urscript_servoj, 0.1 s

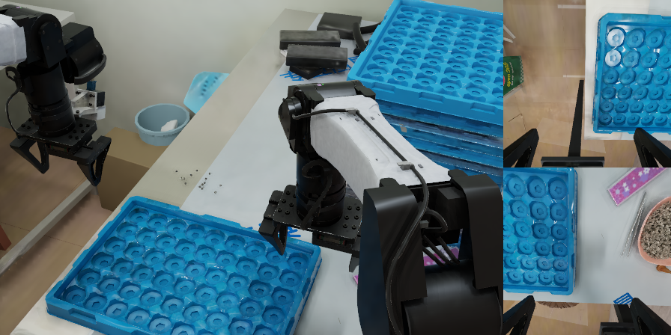R joints 32 98 88 -75 4 31, 287 -145 164, 11 0 -99, 1 -100 1, 94. L joints -7 99 89 -78 0 -8, 323 270 163, 4 0 -100, 1 -100 0, 94. Camera -246 -252 727, 74 28 -61, 35 -94 0
servoj([0.5559, 1.7098, 1.5294, -1.3010, 0.0659, 0.5345]) # right
rq_move(3) # right
servoj([-0.1221, 1.7320, 1.5562, -1.3540, -0.0029, -0.1357]) # left
rq_move(3) # left

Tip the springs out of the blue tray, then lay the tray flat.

halt
